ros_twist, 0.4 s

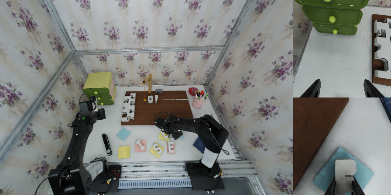R 238 -187 32, 28 -50 -82, -88 -47 -1, 20. L 323 361 186, 70 10 -71, 14 -99 0, 68. Camera -124 35 866, 64 0 -77, -2 -100 -2

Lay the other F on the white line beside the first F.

right_twist: {linear: {x: 0.001, y: -0.001, z: 0.114}, angular: {x: 0.00, y: 0.00, z: 0.00}}
right_gripper: {position: 0.016}
left_twist: {linear: {x: 0.000, y: 0.000, z: 0.000}, angular: {x: 0.00, y: 0.00, z: 0.00}}
left_gripper: {position: 0.068}
